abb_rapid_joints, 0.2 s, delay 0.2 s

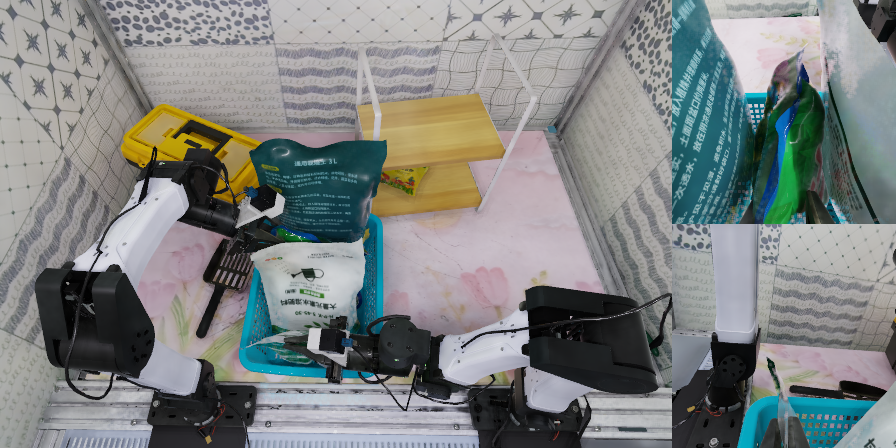R joints 80 92 26 66 -4 -10, 67 119 180, 12 99 -1, 98 -11 16, 8. L joints -5 86 71 -73 59 89, 250 143 215, -6 -86 -50, -100 7 0, 26. Camera -127 25 842, 55 3 -84, 2 -100 -3
T_ROB_R: MoveAbsJ [79.6,92.4,26.0,66.0,-3.5,-10.2], vmax, fine, tool0;
T_ROB_R: g_MoveTo 7.5;
T_ROB_L: MoveAbsJ [-4.5,85.8,71.0,-73.5,59.1,89.4], vmax, fine, tool0;
T_ROB_L: g_MoveTo 26.5;

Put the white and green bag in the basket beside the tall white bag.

T_ROB_R: MoveAbsJ [79.7,92.4,26.0,65.5,-3.6,-10.0], vmax, fine, tool0;
T_ROB_R: g_MoveTo 34.7;
T_ROB_L: g_MoveTo 21.8;
